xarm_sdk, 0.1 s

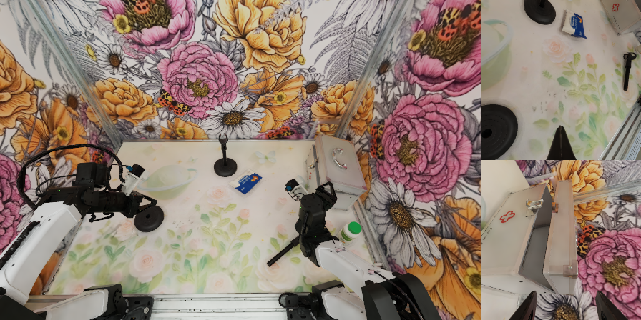R 320 -357 181, 80 -58 -15, -1 -26 97, 61. L 269 221 192, 36 -62 -70, -53 -75 39, 0. Camera -68 -61 797, 65 -1 -76, -1 -100 0
right.set_servo_cartesian([320.3, -357.0, 181.5, 98.7, -12.1, 52.4])
right.set_gripper_position(537)
left.set_servo_cartesian([269.4, 221.5, 192.5, 150.6, -36.9, -16.4])
left.set_gripper_position(0)

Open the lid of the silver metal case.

right.set_servo_cartesian([344.5, -370.8, 171.3, 97.0, -9.3, 52.6])
right.set_gripper_position(543)
left.set_servo_cartesian([269.4, 221.5, 192.6, 150.6, -37.0, -16.5])
